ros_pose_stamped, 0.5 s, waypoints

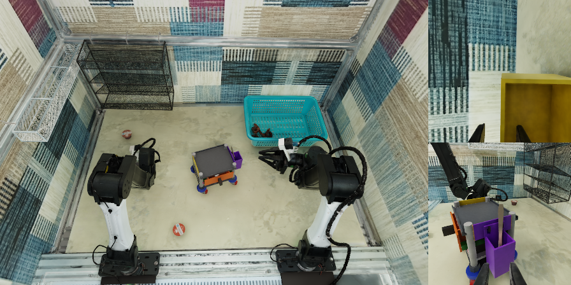R 341 -172 165, 19 98 2, 98 -19 -1, 20. L 364 423 59, 35 91 -22, 0 -23 -97, 28. Camera -168 33 982, 57 -3 -82, -2 -100 1
right_pose: {position: {x: 0.3409, y: -0.1716, z: 0.1647}, orientation: {x: -0.544, y: -0.442, z: -0.547, w: 0.457}}
right_gripper: {position: 0.0197}
left_pose: {position: {x: 0.3644, y: 0.4228, z: 0.0593}, orientation: {x: -0.772, y: 0.112, z: -0.138, w: 0.610}}
left_gripper: {position: 0.0279}

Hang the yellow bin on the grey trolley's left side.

right_pose: {position: {x: 0.3407, y: -0.1715, z: 0.1645}, orientation: {x: -0.545, y: -0.442, z: -0.546, w: 0.458}}
left_pose: {position: {x: 0.3671, y: 0.4232, z: 0.0571}, orientation: {x: -0.775, y: 0.116, z: -0.143, w: 0.605}}
left_gripper: {position: 0.0265}
